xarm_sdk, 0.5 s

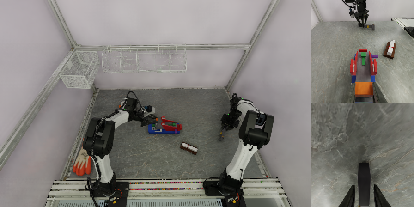R 354 -422 23, -8 5 -100, -58 -81 1, 30. L 357 53 132, -1 -94 -34, -100 1 -1, 25. Camera -118 54 881, 63 0 -78, -1 -100 -1
right.set_servo_cartesian([354.2, -421.5, 22.6, 179.7, 5.2, -35.8])
right.set_gripper_position(276)
left.set_servo_cartesian([357.4, 53.0, 132.2, -178.3, -70.1, -92.3])
left.set_gripper_position(232)

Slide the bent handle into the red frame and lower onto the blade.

right.set_servo_cartesian([354.1, -421.5, 25.6, 179.7, 5.1, -35.9])
right.set_gripper_position(0)
left.set_servo_cartesian([357.0, 53.1, 132.0, -179.9, -70.2, -90.8])
left.set_gripper_position(411)
